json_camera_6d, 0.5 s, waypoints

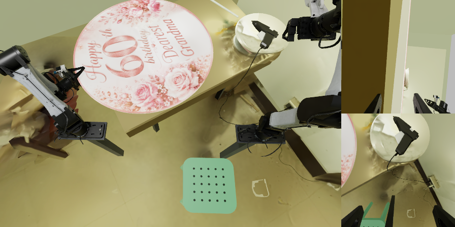R 446 -272 659, 2 -14 99, 100 -1 -2, 95. L -447 -217 981, 65 -67 37, 3 -46 -89, 43. Camera 839, -1 -35 -94
{"right": {"position": [0.446, -0.272, 0.659], "rotation": [-0.014, -0.990, -0.139, 1.000, -0.011, -0.024], "gripper": 0.095}, "left": {"position": [-0.447, -0.217, 0.981], "rotation": [-0.762, -0.587, 0.274, 0.034, -0.458, -0.889], "gripper": 0.043}}

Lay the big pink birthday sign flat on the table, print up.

{"right": {"position": [0.446, -0.272, 0.659], "rotation": [-0.015, -0.990, -0.139, 1.000, -0.011, -0.024], "gripper": 0.095}, "left": {"position": [-0.473, -0.204, 0.973], "rotation": [-0.819, -0.526, 0.229, 0.038, -0.448, -0.893], "gripper": 0.044}}
